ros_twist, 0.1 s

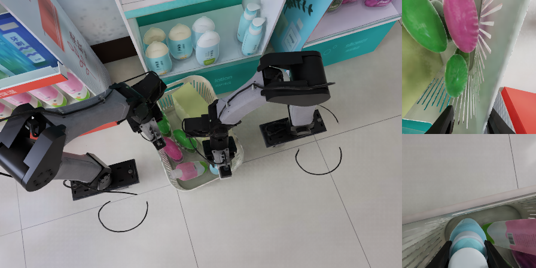R -43 -53 -26, -52 7 -85, 10 99 2, 40. L 146 137 24, 7 -6 -100, -26 96 -7, 39. Camera -153 43 854, 25 -7 -97, -27 -96 0

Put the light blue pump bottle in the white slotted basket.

right_twist: {linear: {x: -0.004, y: -0.002, z: -0.026}, angular: {x: -0.04, y: 0.02, z: -0.02}}
right_gripper: {position: 0.027}
left_twist: {linear: {x: 0.020, y: -0.008, z: 0.001}, angular: {x: -0.02, y: -0.09, z: -0.05}}
left_gripper: {position: 0.039}
